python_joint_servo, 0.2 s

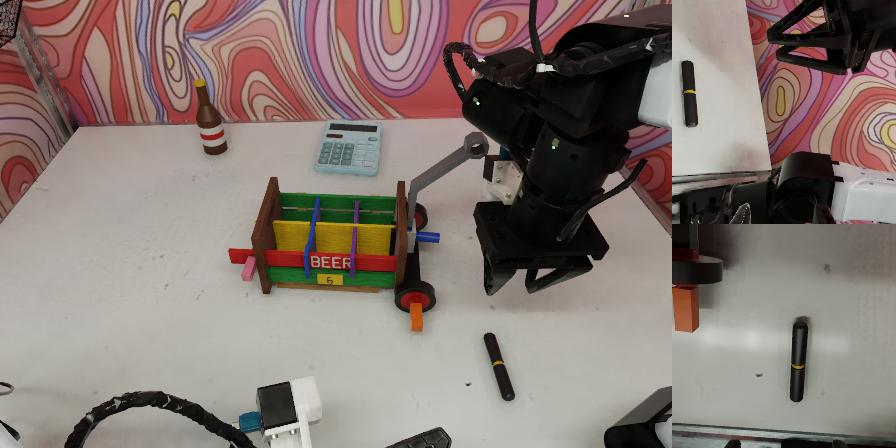R joints 30 70 60 -76 0 27, 170 -207 133, 5 3 -100, 4 -100 -3, 39. L joints -111 109 32 75 -64 -74, 7 -94 129, 67 -74 -3, -21 -22 95, 30. Camera -127 -34 495, 74 2 -68, 0 -100 -3
right.servo_j([0.519, 1.216, 1.043, -1.329, -0.002, 0.471])
right.gripper.move(0.039)
left.servo_j([-1.944, 1.900, 0.566, 1.307, -1.109, -1.285])
left.gripper.move(0.030)

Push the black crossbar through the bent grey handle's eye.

right.servo_j([0.519, 1.220, 1.021, -1.364, 0.006, 0.469])
right.gripper.move(0.040)
left.servo_j([-1.946, 1.906, 0.579, 1.309, -1.123, -1.293])
